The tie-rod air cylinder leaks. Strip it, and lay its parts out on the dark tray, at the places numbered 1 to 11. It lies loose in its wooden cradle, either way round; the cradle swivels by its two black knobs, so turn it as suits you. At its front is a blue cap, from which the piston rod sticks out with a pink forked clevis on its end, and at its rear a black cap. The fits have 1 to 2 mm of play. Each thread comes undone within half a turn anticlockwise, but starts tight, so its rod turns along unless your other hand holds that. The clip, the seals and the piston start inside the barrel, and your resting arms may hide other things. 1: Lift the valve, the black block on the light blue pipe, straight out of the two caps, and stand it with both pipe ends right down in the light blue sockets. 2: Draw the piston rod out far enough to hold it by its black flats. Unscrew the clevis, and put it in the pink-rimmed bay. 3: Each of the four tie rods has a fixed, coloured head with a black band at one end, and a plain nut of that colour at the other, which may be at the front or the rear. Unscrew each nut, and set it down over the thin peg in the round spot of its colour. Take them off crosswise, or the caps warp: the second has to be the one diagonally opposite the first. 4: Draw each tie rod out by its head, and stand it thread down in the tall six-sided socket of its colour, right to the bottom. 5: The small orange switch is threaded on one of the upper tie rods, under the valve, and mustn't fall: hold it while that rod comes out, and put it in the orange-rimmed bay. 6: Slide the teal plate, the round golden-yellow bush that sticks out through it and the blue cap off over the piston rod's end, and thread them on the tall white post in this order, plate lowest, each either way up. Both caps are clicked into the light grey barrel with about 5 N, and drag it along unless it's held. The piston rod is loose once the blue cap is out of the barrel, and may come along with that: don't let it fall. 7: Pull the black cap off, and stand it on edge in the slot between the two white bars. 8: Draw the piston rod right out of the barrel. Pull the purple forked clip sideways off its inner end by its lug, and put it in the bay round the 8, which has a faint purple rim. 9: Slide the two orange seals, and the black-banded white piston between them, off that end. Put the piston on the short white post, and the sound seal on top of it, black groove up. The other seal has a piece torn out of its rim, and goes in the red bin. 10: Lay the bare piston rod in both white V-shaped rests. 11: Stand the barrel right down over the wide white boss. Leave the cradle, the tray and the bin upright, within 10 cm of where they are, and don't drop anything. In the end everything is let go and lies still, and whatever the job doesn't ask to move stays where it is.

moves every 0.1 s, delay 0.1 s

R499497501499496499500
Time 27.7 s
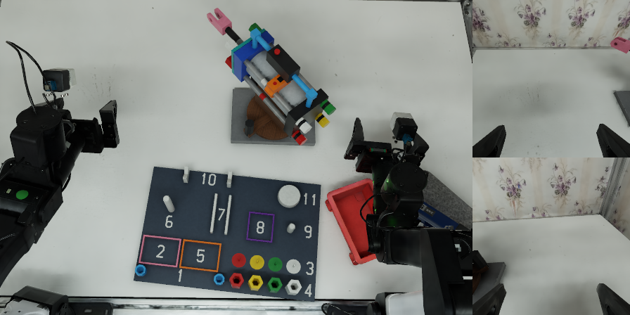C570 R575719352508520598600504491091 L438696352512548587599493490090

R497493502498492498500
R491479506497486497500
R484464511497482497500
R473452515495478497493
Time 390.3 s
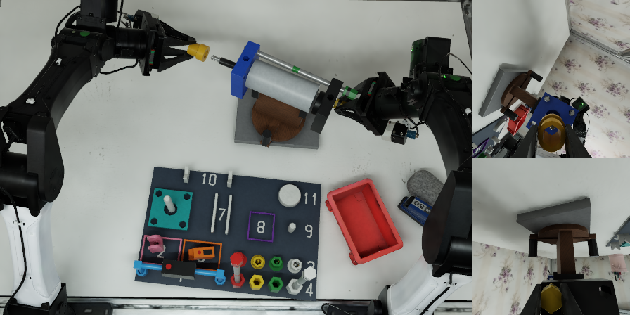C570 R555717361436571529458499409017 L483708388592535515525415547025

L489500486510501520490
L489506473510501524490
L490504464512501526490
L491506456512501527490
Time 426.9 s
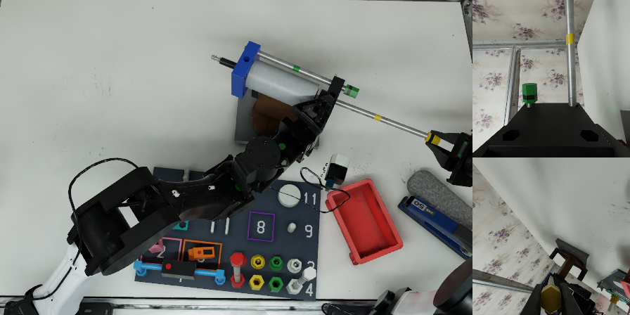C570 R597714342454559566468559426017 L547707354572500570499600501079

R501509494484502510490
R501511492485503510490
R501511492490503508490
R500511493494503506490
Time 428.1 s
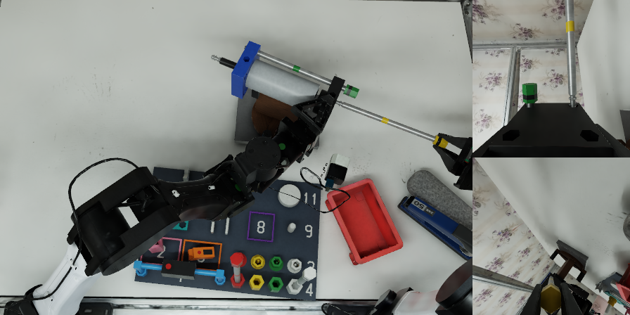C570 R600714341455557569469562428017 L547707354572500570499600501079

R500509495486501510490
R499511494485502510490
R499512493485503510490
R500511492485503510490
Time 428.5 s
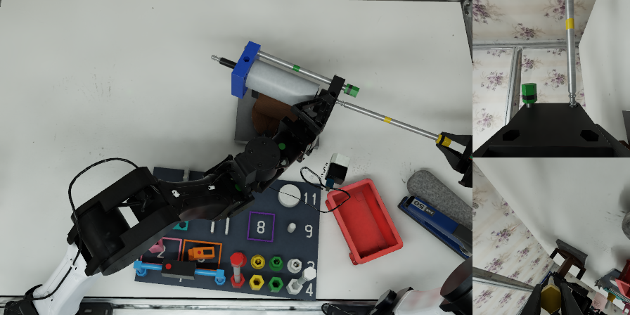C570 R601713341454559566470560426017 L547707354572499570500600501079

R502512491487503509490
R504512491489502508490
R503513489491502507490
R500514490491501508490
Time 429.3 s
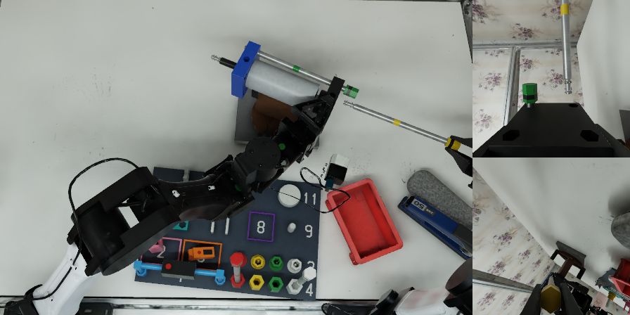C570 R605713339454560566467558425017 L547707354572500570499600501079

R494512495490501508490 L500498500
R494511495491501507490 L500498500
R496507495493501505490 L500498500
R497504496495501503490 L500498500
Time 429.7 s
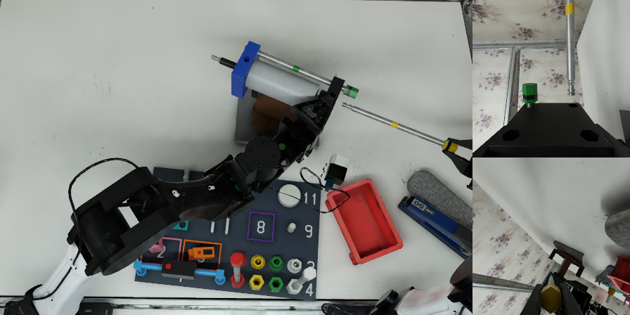C570 R604715338451561563465552422017 L547707354572500570499600501079

R499502498497501502490 L500498500
R500502499 L500498500
L500498500
hold
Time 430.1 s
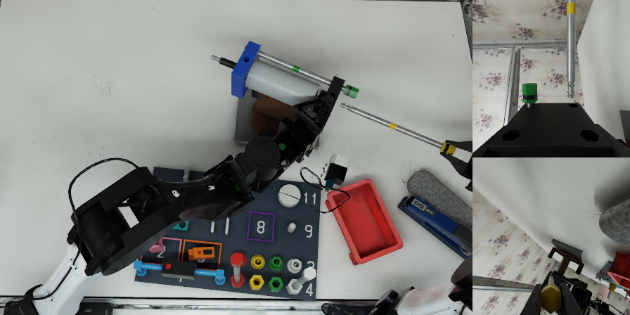C570 R604715338450561562463549421017 L547707354572500570499600501079

hold
hold
hold
hold
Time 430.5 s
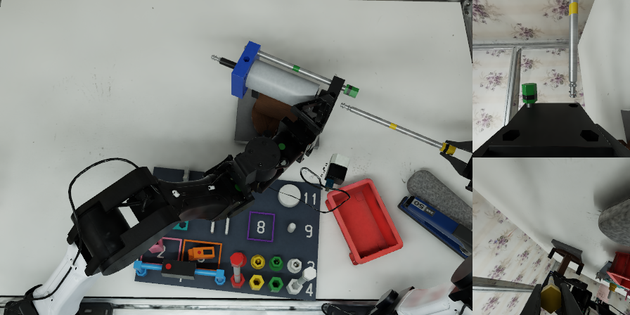C570 R604715338450561561462549421017 L547707354572500570499600501079

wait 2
R500499495500496497490
R500498490499493495490
R500497484498490493490
R498497480498487492490
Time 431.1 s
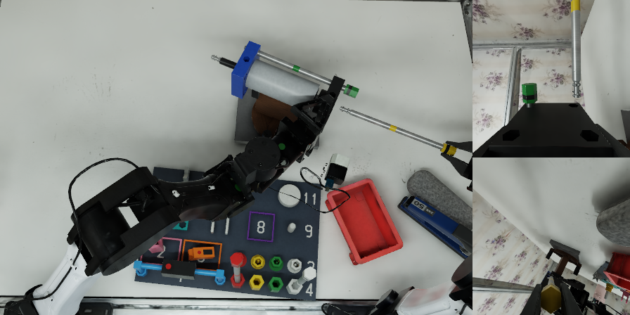C570 R604715337450562560465549420017 L547707354572500570499600501079

R496498476497485491490
R493498473496484490490
R490496473496482490490
R488494472497482490490
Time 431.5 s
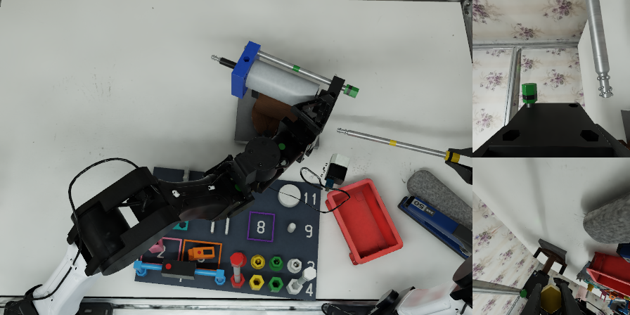C570 R604714332450569552481550415017 L547707354572500570499600501079

R487491472498481489490
R486489472499482489490
R485486473500482488490
R484484474500481487490
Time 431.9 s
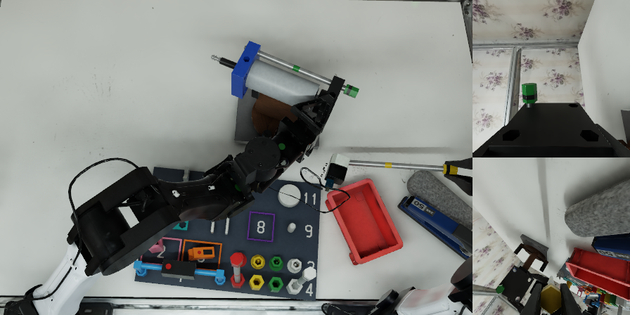C570 R602713326449575542499548412017 L547707354572500570499600501079

R481484475501481488490
R481485475501481488490
R478484474501480487490
R474483472501478486490
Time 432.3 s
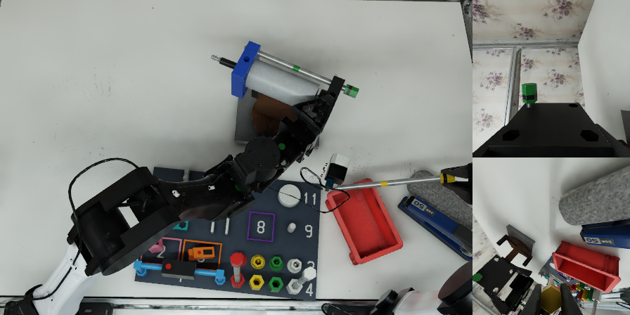C570 R597709321453581535519548414017 L547707354572500570499600501079

R470481471501476485490
R468481471502476485490
R467482472502476485490
R468482473503476486490
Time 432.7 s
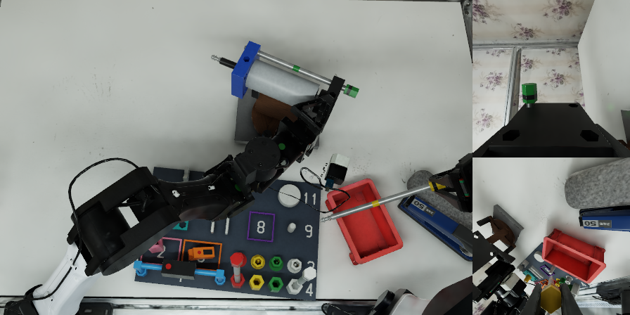C570 R589702316460587528545546423017 L547707354572500570499600501079

R467482475503477486490
R468482477503478486490
R468480481505478485490
R470478484507479485490
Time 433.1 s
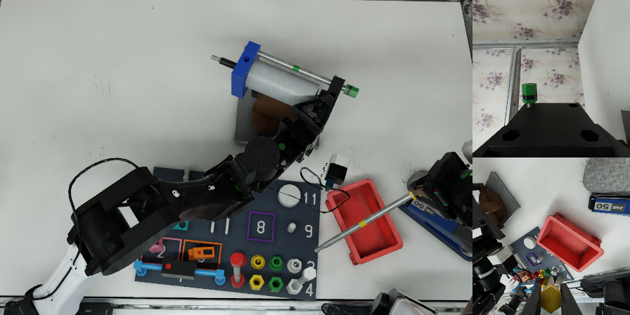C570 R577696311466591523568540439017 L547707354572500570499600501079

R471478487508480485490
R472478490509481486490
R472477493510482487490
R473476495511483487490
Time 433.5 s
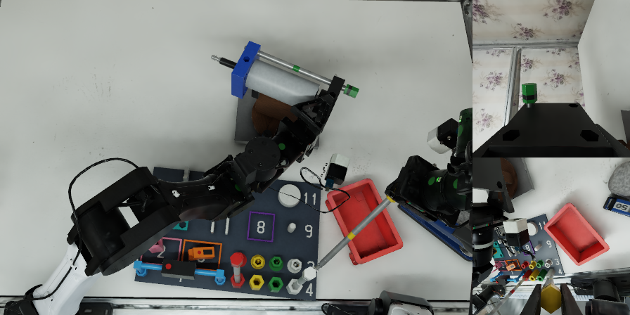C570 R565689308473593523587534464017 L547707354572500570499600501079

R474475498512484488490
R475475501513485489490
R477474503514485490490
R477473506515485490490
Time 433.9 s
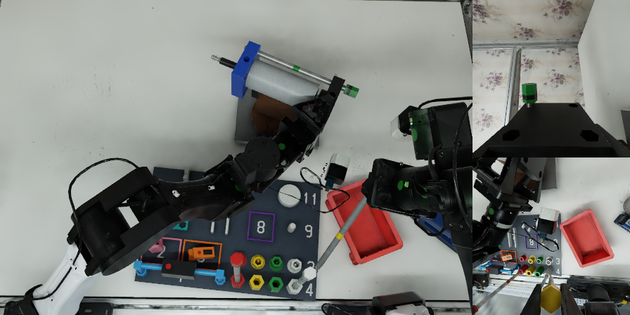C570 R554681307477593529596527489017 L547707354572500570499600501079

R479472509516484491490
R480471510516484491490
R482469510517483493490
R483467509518482493490
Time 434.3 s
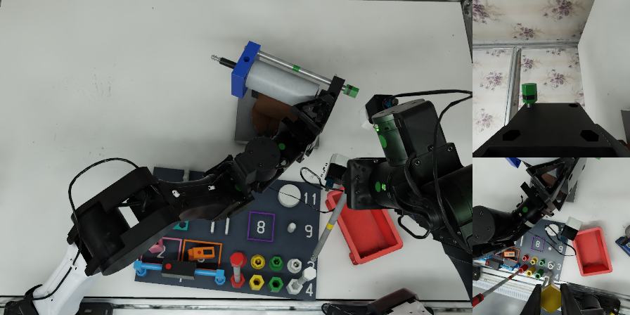C570 R544672309477590536597520511017 L547707354572500570499600501079

R485466505519481494490
R486464502520480495490
R487464495520479496490
R488464488520479496490
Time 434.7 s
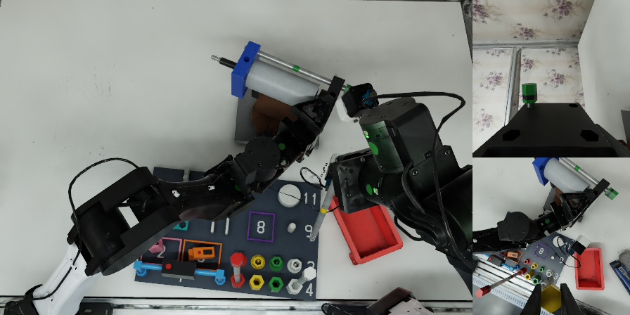C570 R538662309472584546593513533017 L547707354572500570499600501079

R486473477518481497490
R486480469516484499490
R486493465514489500490
R487504469511494501490
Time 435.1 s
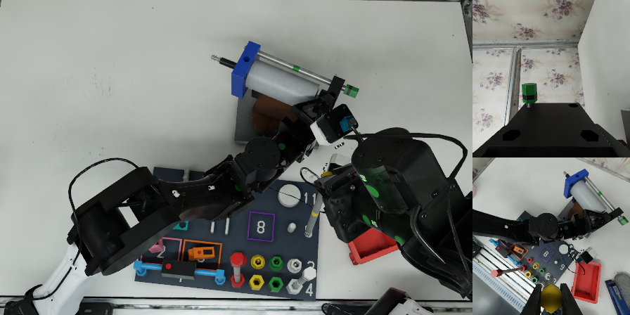C570 R531655300462578550583505556017 L547707354572500570499600501079

R486511477509500501490
R483514485508504503490
R480516488508506505490
R483513494507508506490
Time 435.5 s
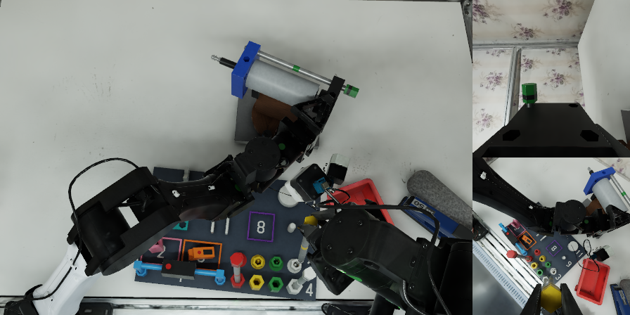C570 R525661287459578548575499566017 L547707354572500570499600501079

R483513495507508508490
R481514496507508509490
R485510498506507508490
R485509499505507508490
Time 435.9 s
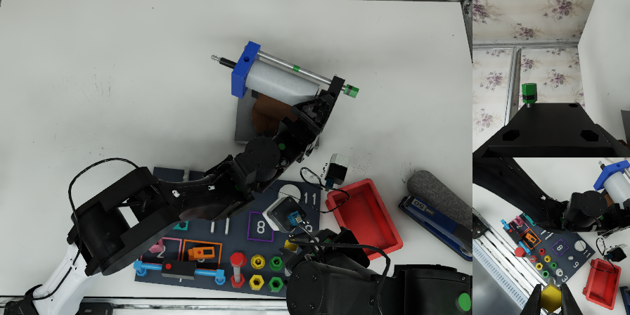C570 R520669282460577550575496566017 L547707354572500570499600501079

R486506501505507508490
R485510499505505507490
R488507501504505506490
R489505503504505506490
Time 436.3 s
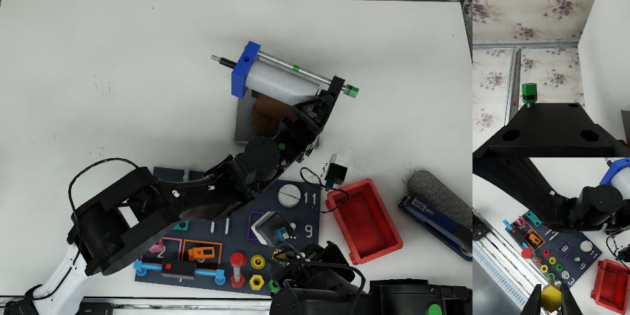C570 R516673279459575551576497565017 L547707354572500570499600501079

R490503503504504506490
R491504502504503505490
R491504502504503505490
R492504502504503505490
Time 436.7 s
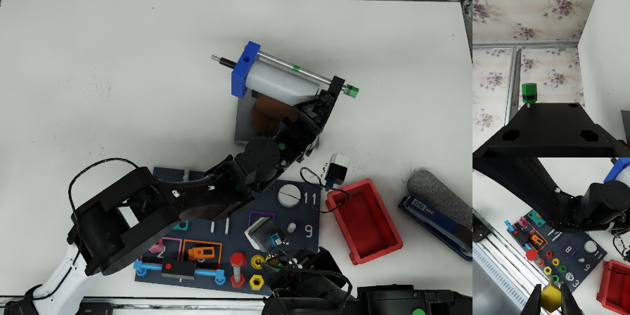C570 R514676278459575552577498564017 L547707354572500570499600501079

R492504502504503505490
R492504503504503504490
R493501504504503504490
R495499505504503504490
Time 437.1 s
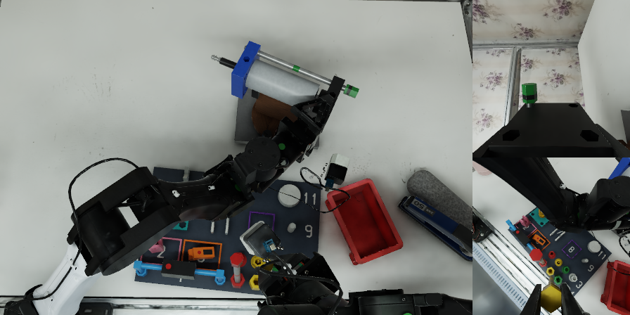C570 R512678277458575552577498564017 L547707354572500570499600501079

R497498505504503504490
R498498505504503504490
R498498505504503504490
R498497505504502504490
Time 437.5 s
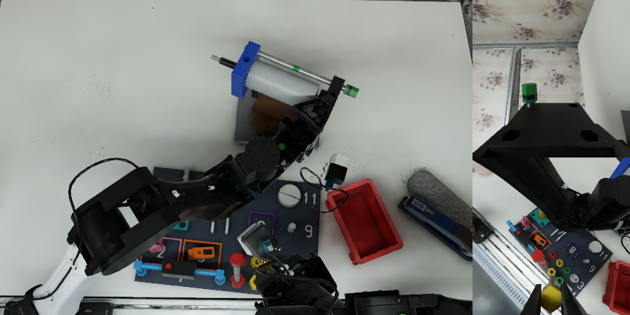C570 R512679277458574552577498564017 L547707354572500570499600501079

R499496505504502503490
R499496504503502503490
R500497502
hold
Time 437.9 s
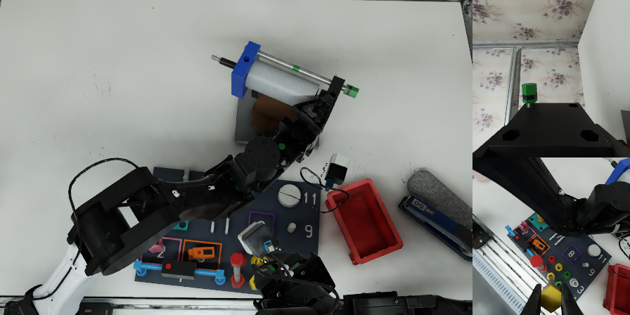C570 R511678279458571556578498562017 L547707354572500570499600501079

hold
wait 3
R502503499
R503506498499499500490
R503506498
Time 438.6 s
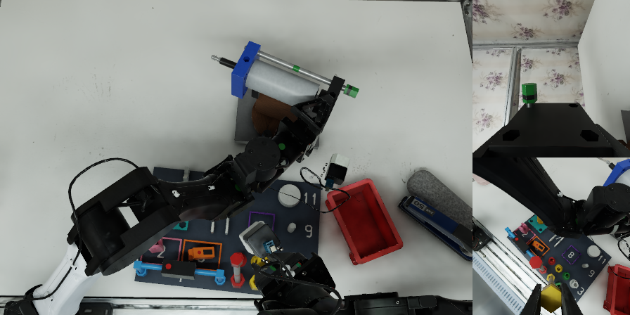C570 R512678279457571556579498562017 L547707354572500570499600501079

R502503499
hold
R498500498
hold
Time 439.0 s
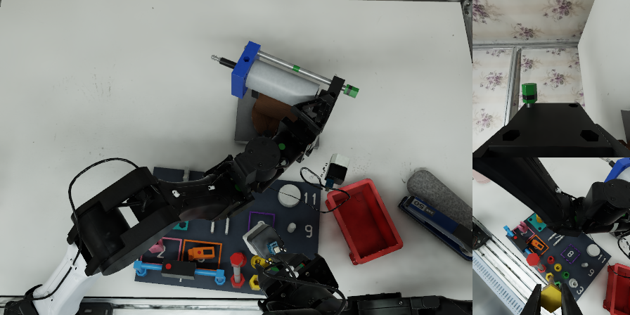C570 R513679279457571556579498562017 L547707354572500570499600501079

hold
hold
hold
R500501500
R500501501
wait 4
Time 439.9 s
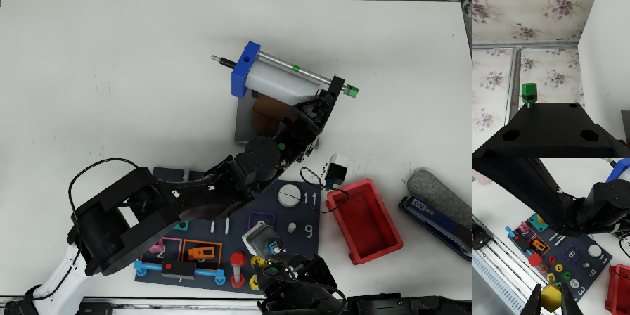C570 R512679278456571556578499562017 L547707354572500570499600501079

hold
hold
hold
R500501500
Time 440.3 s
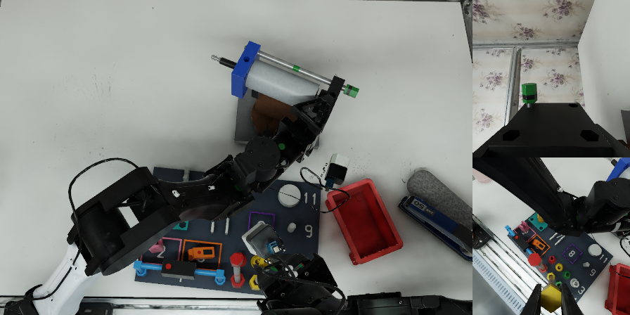C570 R512680278457571555578499562017 L547707354572500570499600501079

R500502500
hold
hold
R500501500
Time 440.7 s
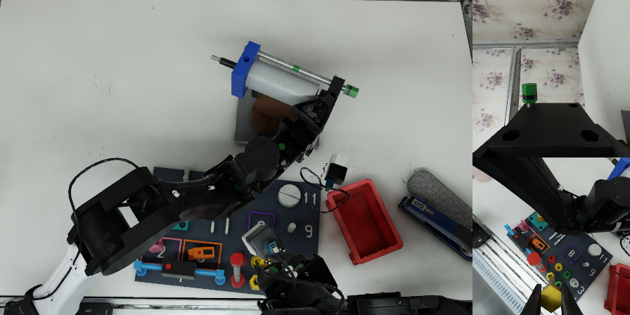C570 R512680278457571555578499562017 L547707354572500570499600501079

R500503500
R500504500
R500504500
R499504500
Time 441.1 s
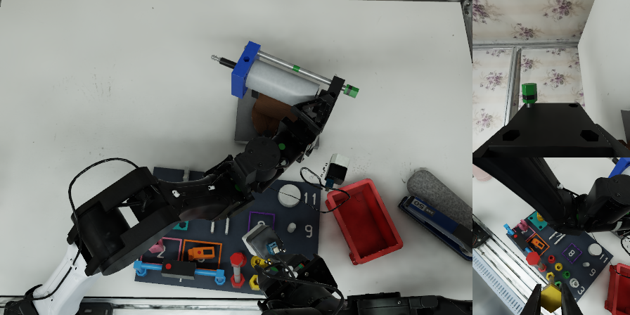C570 R512681278457571555578499562017 L547707354572500570499600501079

R499505500
R500505500
R500505500
R501503500
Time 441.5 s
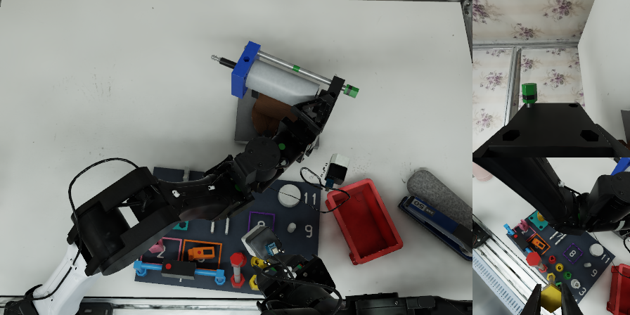C570 R512683279456571555578499562017 L547707354572500570499600501079

hold
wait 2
R501503499
R502506498
R502509498
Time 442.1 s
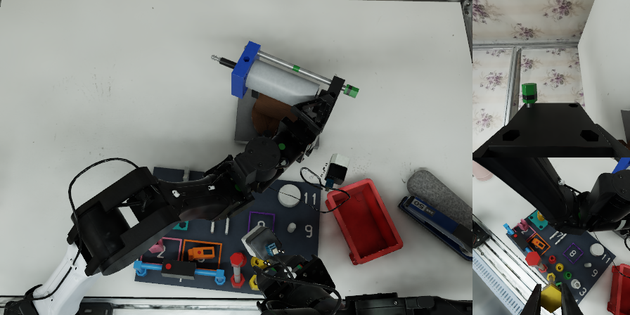C570 R512683279456571555578500562017 L547707354572500570499600501079

R502511499
R502512499
R502512499
R502508499
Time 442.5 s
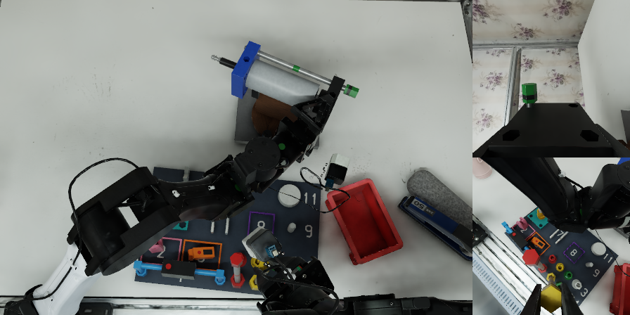C570 R512687278456571555578500562017 L547707354572500570499600501079

R501507500
R500508500
R499509501
R499510502
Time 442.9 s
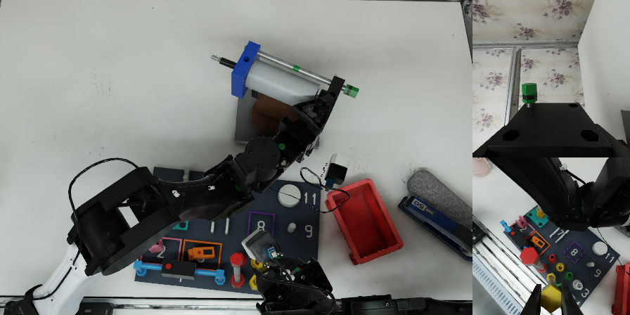C570 R512689278456571555578500562017 L547707354572500570499600501079

R499507502
R499504501
hold
hold
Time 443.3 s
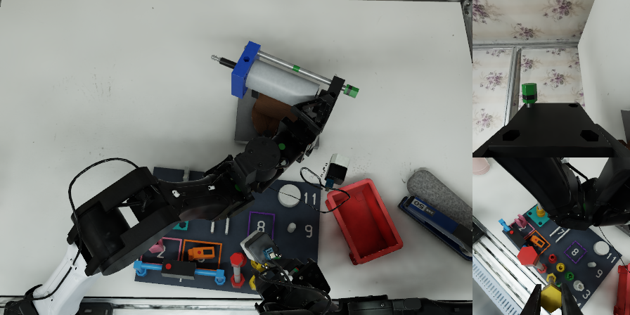C570 R512691279456571555578499563017 L547707354572500570499600501079

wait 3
R500501500500501500514
R500501500500501500512
R500501500500501500511
hold
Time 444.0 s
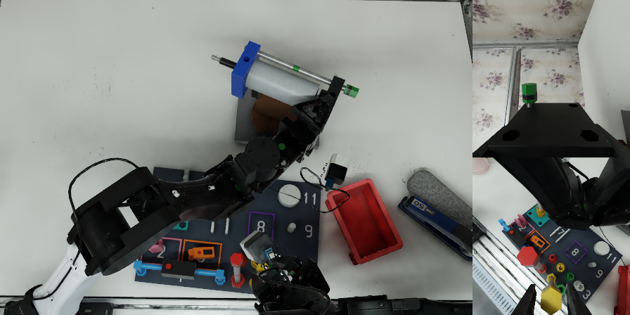C570 R512691279456571555578499563028 L547707354572500570499600501079

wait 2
R503491496
R506483492
R509474489
R511469490
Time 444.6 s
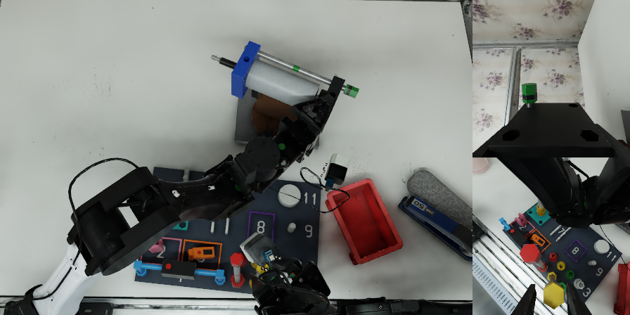C570 R512690277456571555578500563028 L547707354572500570499600501079

R512477496499504503500
R512487500498507505500
R510492506495511509500
R508491510494513514500
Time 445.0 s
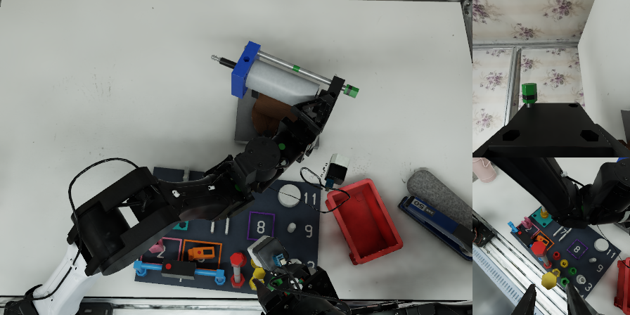C570 R513683275455570555580505560028 L547707354572500570499600501079

R507491516492515517500
R505493521492516519500
R503494524491515520500
R501495524490513520500
